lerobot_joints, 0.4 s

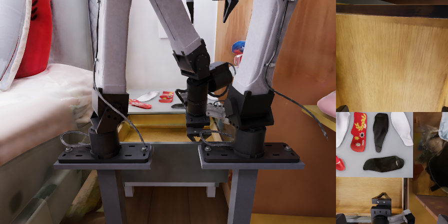R joints 16 77 99 -84 8 14, 276 -102 635, 47 0 -88, 1 -100 0, 92. L joints -59 99 40 -17 -16 32, 195 -65 298, 36 -4 -93, -93 -2 -36, 92. Camera -409 -1 594, 93 4 -35, 3 -100 -3
{"right_j1.pos": 16.1, "right_j2.pos": 77.1, "right_j3.pos": 98.6, "right_j4.pos": -83.7, "right_j5.pos": 8.1, "right_j6.pos": 13.8, "right_grip.pos": 100, "left_j1.pos": -59.3, "left_j2.pos": 99.2, "left_j3.pos": 40.4, "left_j4.pos": -17.3, "left_j5.pos": -16.3, "left_j6.pos": 31.5, "left_grip.pos": 100}

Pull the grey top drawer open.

{"right_j1.pos": 16.1, "right_j2.pos": 77.1, "right_j3.pos": 98.6, "right_j4.pos": -83.7, "right_j5.pos": 8.1, "right_j6.pos": 13.8, "right_grip.pos": 100, "left_j1.pos": -57.9, "left_j2.pos": 99.1, "left_j3.pos": 42.7, "left_j4.pos": -25.1, "left_j5.pos": -12.9, "left_j6.pos": 33.0, "left_grip.pos": 100}
